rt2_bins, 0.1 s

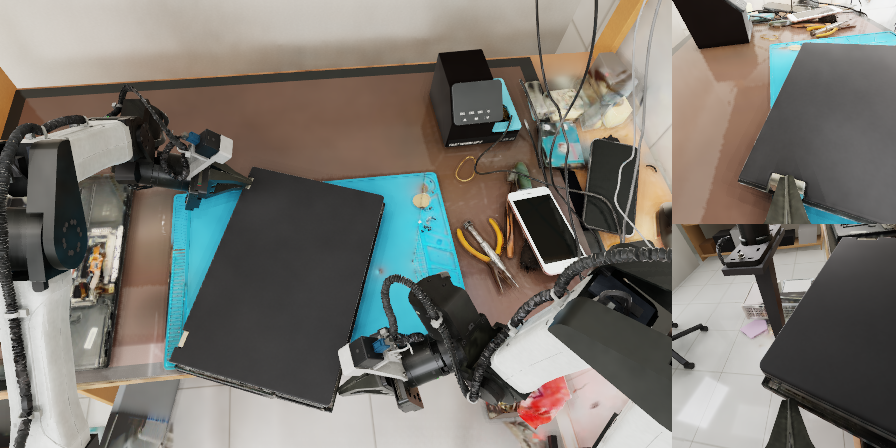R 123 -7 22, -22 88 -43, 97 19 -13, 0. L 457 150 40, 2 -93 -37, -100 1 -7, 0. Camera -3 13 718, 49 -2 -87, -4 -100 0

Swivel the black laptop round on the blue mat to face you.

0 128 127 128 128 128 128 255 126 127 127 128 128 129 254
